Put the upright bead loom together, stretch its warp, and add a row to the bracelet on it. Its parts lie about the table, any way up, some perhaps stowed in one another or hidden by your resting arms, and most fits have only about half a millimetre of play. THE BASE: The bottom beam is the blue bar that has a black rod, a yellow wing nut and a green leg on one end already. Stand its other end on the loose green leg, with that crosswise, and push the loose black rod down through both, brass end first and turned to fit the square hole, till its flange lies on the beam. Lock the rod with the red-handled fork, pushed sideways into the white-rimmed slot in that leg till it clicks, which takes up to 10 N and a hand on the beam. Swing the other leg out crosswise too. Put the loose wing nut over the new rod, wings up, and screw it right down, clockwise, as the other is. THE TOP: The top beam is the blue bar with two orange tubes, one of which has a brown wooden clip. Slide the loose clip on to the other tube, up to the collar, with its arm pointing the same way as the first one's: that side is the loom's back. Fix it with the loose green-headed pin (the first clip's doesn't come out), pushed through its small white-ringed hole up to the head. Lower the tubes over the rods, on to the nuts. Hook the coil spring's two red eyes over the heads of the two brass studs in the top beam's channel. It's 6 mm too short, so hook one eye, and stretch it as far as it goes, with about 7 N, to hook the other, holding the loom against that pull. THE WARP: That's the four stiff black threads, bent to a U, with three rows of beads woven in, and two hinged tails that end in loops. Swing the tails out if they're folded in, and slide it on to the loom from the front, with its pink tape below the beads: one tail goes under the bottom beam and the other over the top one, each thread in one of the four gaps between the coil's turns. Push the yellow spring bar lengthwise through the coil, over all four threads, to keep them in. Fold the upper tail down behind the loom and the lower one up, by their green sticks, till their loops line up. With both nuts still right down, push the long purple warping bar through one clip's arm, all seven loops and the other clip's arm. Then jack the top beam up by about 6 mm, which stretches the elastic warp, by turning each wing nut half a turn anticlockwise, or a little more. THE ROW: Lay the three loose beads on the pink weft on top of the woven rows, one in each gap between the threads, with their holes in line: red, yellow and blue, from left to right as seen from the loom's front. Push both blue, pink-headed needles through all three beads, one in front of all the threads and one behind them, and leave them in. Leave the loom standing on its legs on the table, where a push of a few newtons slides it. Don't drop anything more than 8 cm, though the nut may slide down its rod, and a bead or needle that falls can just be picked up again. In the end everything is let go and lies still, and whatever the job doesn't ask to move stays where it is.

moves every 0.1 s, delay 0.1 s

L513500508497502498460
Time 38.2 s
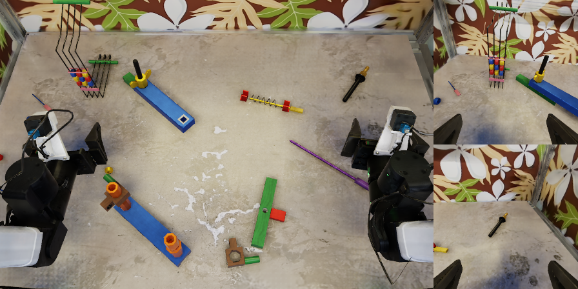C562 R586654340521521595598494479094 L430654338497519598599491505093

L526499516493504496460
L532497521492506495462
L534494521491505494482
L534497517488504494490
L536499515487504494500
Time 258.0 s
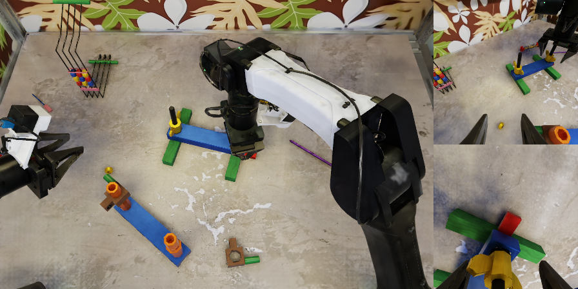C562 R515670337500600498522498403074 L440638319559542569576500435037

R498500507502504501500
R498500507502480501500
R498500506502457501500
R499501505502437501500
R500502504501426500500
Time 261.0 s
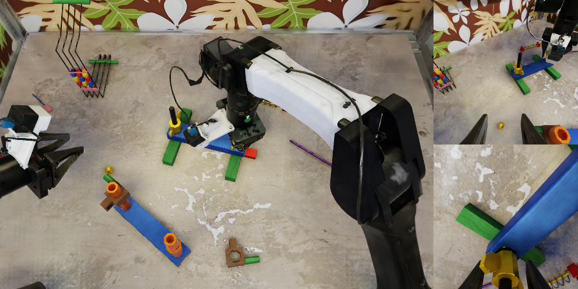C562 R515669338500600500462500592045 L440638319559542569576500435037

R500501500500521500500
R500501500500542500500
R500502500499559500500
R500501500499569500500
R500501500499573500500
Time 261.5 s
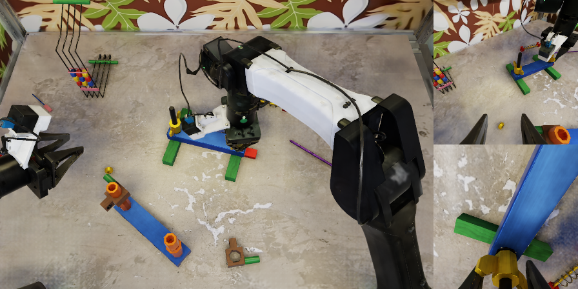C562 R515669338500600500495500600045 L440638319559542569576500435037

R500502499499575500500
R500501500499576500500
R500501500499577500500
R500501500499567500500
R500501500499557500500
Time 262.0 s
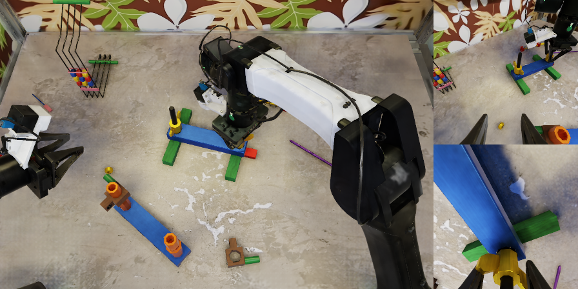C562 R514669338500600500573500569045 L440638319559542569576500435037

R500501500500538500500
R500501500500524500500
R500501500500513500500
R500501500500508500500
R500502499499505500500
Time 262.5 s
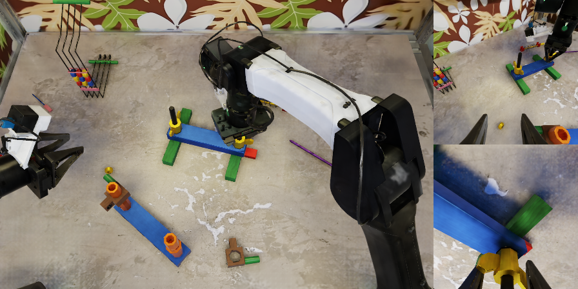C562 R514669338500600500593500537045 L440638319559542569576500435037

R500502499499504500500
hold
hold
hold
hold
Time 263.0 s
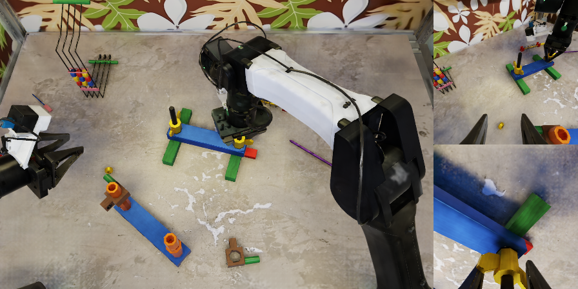C562 R514669338500600500594500533045 L440638319559542569576500435037

R500488500501492500500 L494485496500500499495
R500475500502485501500 L488471492499500499495
R499463501507484504500 L487463489497500498500
R499456501512486508500 L494466486493502496500
R500452500515491510500 L505484486485503493500
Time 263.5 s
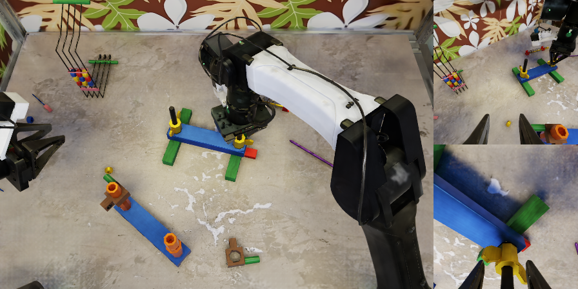C562 R514666338499600501591501541045 L434628319556542572578502438032

R498450503518494512500 L512497489479502491500
R495456506518495512500 L516506492475501490500
R495465506516495511500 L518509495473499491500
R497474502511494509500 L517512498471496492500
R497477499508492508500 L516513499470494494500
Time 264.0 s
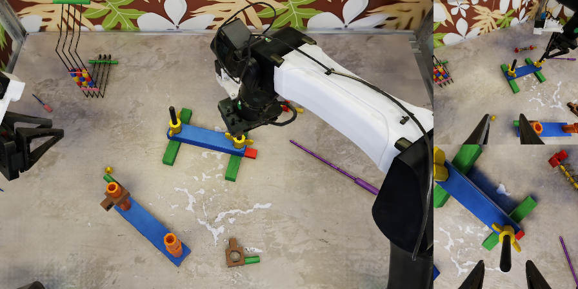C562 R515654337489598514589503546045 L438624319561551560576482438032

R497479495506491507482 L515513499470493495500
R498479493506490507482 L514514499470492497500
R499479491505489507491 L514514498470491499500
R500479490505488507500 L514515498469491500500
R500479489505487508500 L515515497469490502500
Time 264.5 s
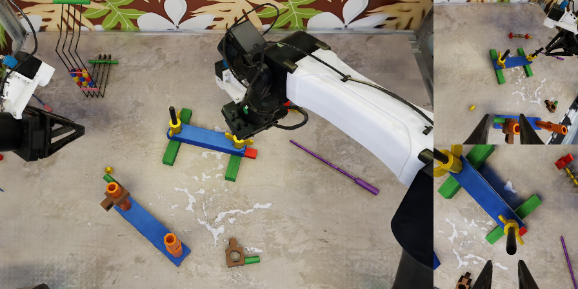C562 R516651333484598515584506553027 L445627321562566543577459451032

R500479487505487508500 L514515496470490504500
R500479484505485508500 L515516493470489506500
R500478482505483509500 L514515492471489508500
R501478477506480510500 L514516491471488510500
R502477473506477511500 L514516490472488512500
